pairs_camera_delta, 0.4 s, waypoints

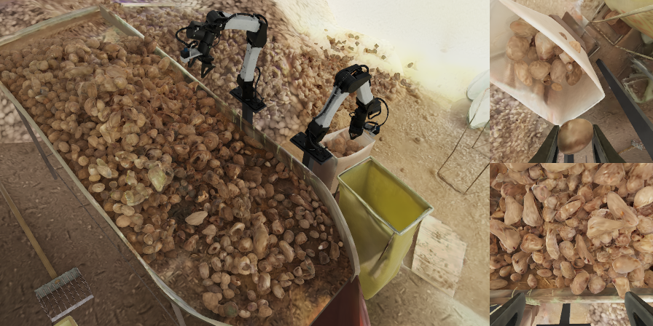R -220 -423 1883, -37 79 48, -64 -60 48, 94. L 567 -145 2163, -5 61 79, -28 75 -60, 32. Camera 1516, 0 -63 -78

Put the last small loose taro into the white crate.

R: position x=+0 y=+0 z=+0 | L: position x=-23 y=+17 z=+88 rotation rx=+8.2 ry=-6.8 rz=-2.0 grip=-32
